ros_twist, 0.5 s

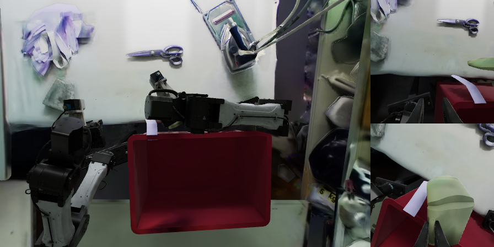R 129 -8 293, 9 29 -95, 17 -95 -27, 9. L 159 209 309, 35 -22 -91, -23 -96 15, 26. Camera 149 -20 1017, -12 -4 -99, -34 -94 8

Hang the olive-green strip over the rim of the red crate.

right_twist: {linear: {x: -0.102, y: 0.005, z: 0.012}, angular: {x: 0.09, y: 0.14, z: -0.34}}
right_gripper: {position: 0.000}
left_twist: {linear: {x: 0.000, y: 0.000, z: 0.000}, angular: {x: 0.00, y: 0.00, z: 0.00}}
left_gripper: {position: 0.026}
